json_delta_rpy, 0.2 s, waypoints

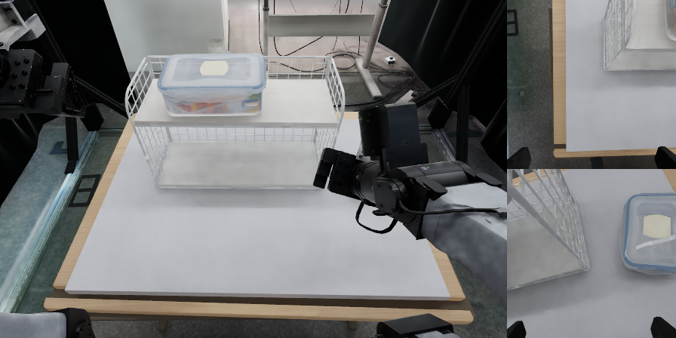R 291 -198 142, 69 1 -72, -19 -96 -20, 95. L 267 266 313, 44 -4 -90, -3 -100 3, 95. Camera -64 -32 569, 66 2 -75, 1 -100 -1

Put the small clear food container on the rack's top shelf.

{"right": {"position": {"x": 2.3, "y": -30.1, "z": -22.7}, "rotation": {"roll": -6.6, "pitch": -4.8, "yaw": -4.6}}, "left": {"position": {"x": 1.9, "y": 7.0, "z": 3.8}, "rotation": {"roll": 1.5, "pitch": -1.2, "yaw": 1.0}}}
